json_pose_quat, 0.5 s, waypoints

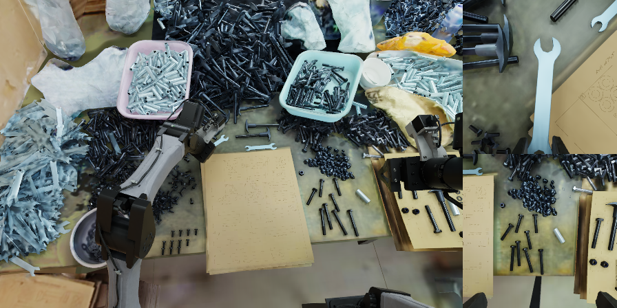R 275 -351 308, 44 2 -90, -1 -100 -2, 92. L 501 101 87, 34 -26 -90, -71 -70 -7, 22. Camera 46 48 870, 48 -3 -88, -8 -100 -1
{"right": {"position": [0.275, -0.351, 0.308], "rotation": [0.010, -0.974, 0.005, -0.225], "gripper": 0.092}, "left": {"position": [0.501, 0.101, 0.087], "rotation": [0.053, 0.896, -0.385, 0.214], "gripper": 0.022}}

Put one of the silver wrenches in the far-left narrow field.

{"left": {"position": [0.437, 0.062, 0.142], "rotation": [0.003, 0.943, -0.051, 0.328], "gripper": 0.000}}
